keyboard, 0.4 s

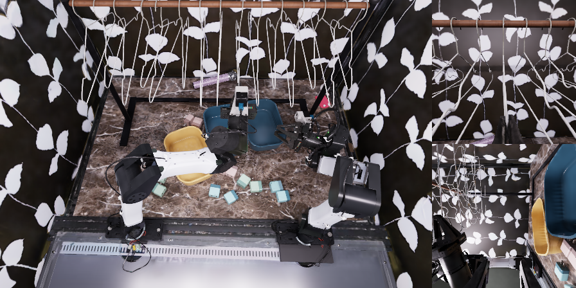R 225 746 475, -93 -1 36, -2 100 -2, 35. L 67 562 510, 3 -32 95, 100 1 -3, 4. Camera 961, 0 87 49, 100 0 0

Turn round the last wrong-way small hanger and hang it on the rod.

L> a1 z19
